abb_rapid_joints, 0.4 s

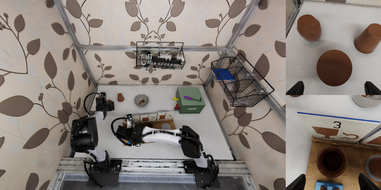R joints 76 121 99 -48 35 55, 208 140 126, 62 16 -76, 25 -97 0, 76. L joints 8 94 46 8 1 0, 430 362 94, 76 10 -64, 12 -99 0, 85. Camera -124 55 898, 63 1 -77, 1 -100 -1
T_ROB_R: MoveAbsJ [75.6,120.6,99.4,-47.6,34.8,54.9], vmax, fine, tool0;
T_ROB_R: g_MoveTo 75.9;
T_ROB_L: MoveAbsJ [8.1,93.7,46.4,7.8,1.1,0.3], vmax, fine, tool0;
T_ROB_L: g_MoveTo 85.1;

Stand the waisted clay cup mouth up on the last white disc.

T_ROB_L: MoveAbsJ [7.9,100.6,49.4,12.2,1.0,0.4], vmax, fine, tool0;
T_ROB_L: g_MoveTo 86.4;
